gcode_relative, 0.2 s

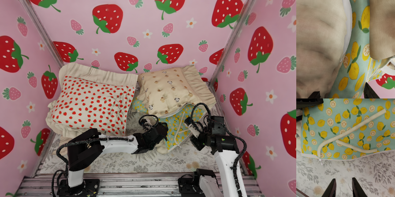R 196 -282 168, 49 21 -84, 61 -78 16, 26. L 280 -136 110, 74 -45 -51, 32 -43 84, 56. Camera -123 -48 876, 63 0 -78, -1 -100 0

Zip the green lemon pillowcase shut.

T1 G91 G1 X-14.1 Y8.4 Z-18.6 A-1.6 B0.6 C0.7 S27.3
T2 G91 G1 X-1.9 Y1.4 Z-1.6 A-1.0 B-0.4 C0.4 S46.2
